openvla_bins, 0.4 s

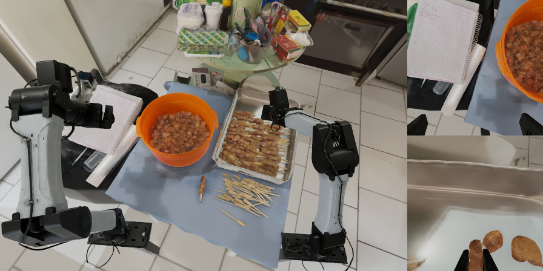R 315 -107 1034, 13 -16 98, 98 18 -10, 15. L -326 -52 675, 0 6 100, 100 7 0, 95. Camera 853, 1 -53 -85

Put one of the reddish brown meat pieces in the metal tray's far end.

130 127 146 105 130 125 28 128 128 128 128 128 128 255
